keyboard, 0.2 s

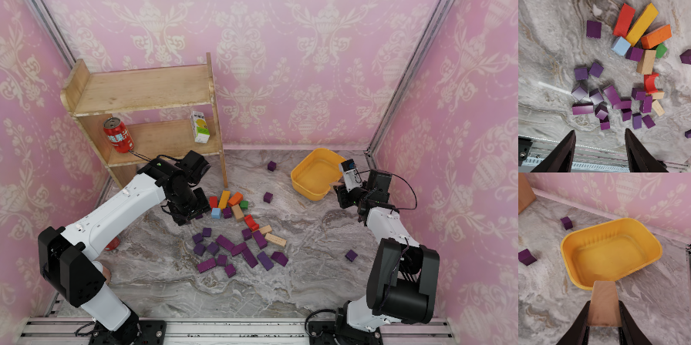R 280 733 541, -26 56 78, 93 -6 35, 28. L -182 700 407, 11 98 13, 88 -16 46, 52. Camera 886, 0 77 64, 100 0 0

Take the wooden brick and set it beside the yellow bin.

R> d26 f5 w12 k3 e2 l1 x5 L> x1
